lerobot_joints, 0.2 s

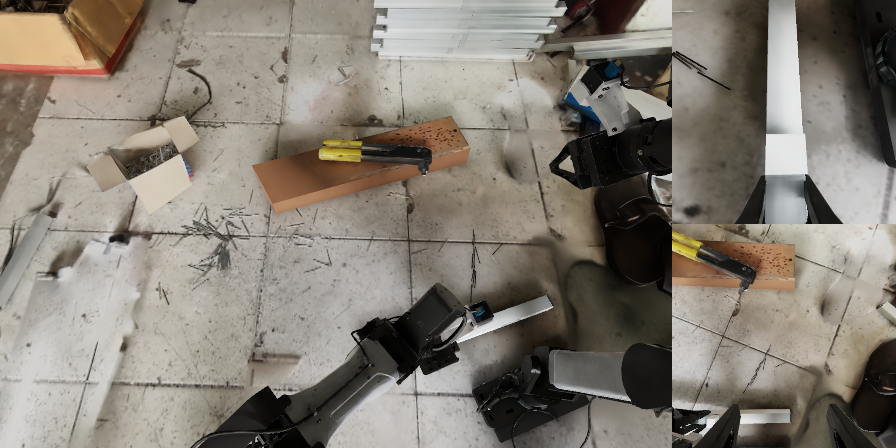R joints -29 81 102 -86 -14 -26, 271 -403 309, 47 1 -88, 0 -100 -2, 63. L joints -70 119 77 -12 15 15, 130 -194 39, -5 -62 -78, -100 2 5, 24. Camera 70 47 814, 41 -15 -90, -35 -94 0
{"right_j1.pos": -28.7, "right_j2.pos": 81.1, "right_j3.pos": 102.1, "right_j4.pos": -86.3, "right_j5.pos": -13.7, "right_j6.pos": -25.5, "right_grip.pos": 67, "left_j1.pos": -70.4, "left_j2.pos": 119.4, "left_j3.pos": 76.9, "left_j4.pos": -11.9, "left_j5.pos": 14.8, "left_j6.pos": 14.8, "left_grip.pos": 26}

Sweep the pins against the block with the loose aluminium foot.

{"right_j1.pos": -28.7, "right_j2.pos": 81.1, "right_j3.pos": 102.1, "right_j4.pos": -86.3, "right_j5.pos": -13.7, "right_j6.pos": -25.5, "right_grip.pos": 68, "left_j1.pos": -70.5, "left_j2.pos": 118.9, "left_j3.pos": 76.5, "left_j4.pos": -8.7, "left_j5.pos": 16.2, "left_j6.pos": 14.9, "left_grip.pos": 0}
